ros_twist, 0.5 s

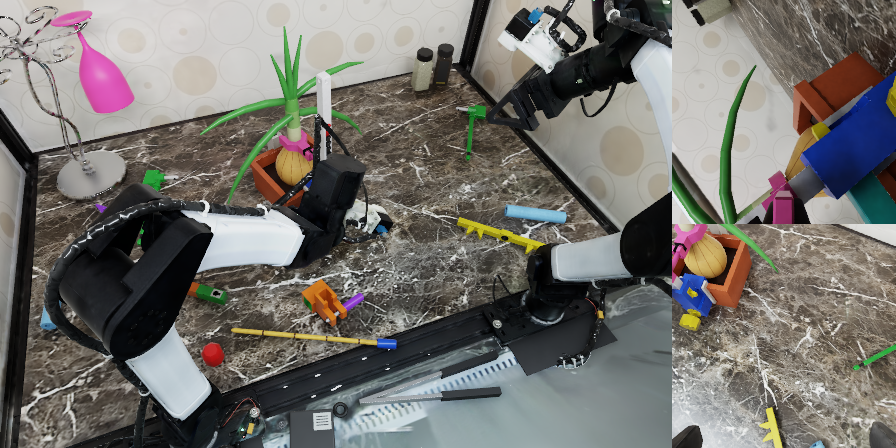R 238 -299 287, 60 36 -71, 51 -86 0, 94. L 298 -18 149, 85 -35 -40, -15 58 -81, 8. Camera -237 166 730, 59 -21 -78, -34 -94 0

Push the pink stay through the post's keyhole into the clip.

right_twist: {linear: {x: 0.000, y: 0.000, z: 0.000}, angular: {x: 0.00, y: 0.00, z: 0.00}}
right_gripper: {position: 0.095}
left_twist: {linear: {x: -0.001, y: 0.002, z: -0.004}, angular: {x: -0.59, y: -0.19, z: -0.01}}
left_gripper: {position: 0.000}
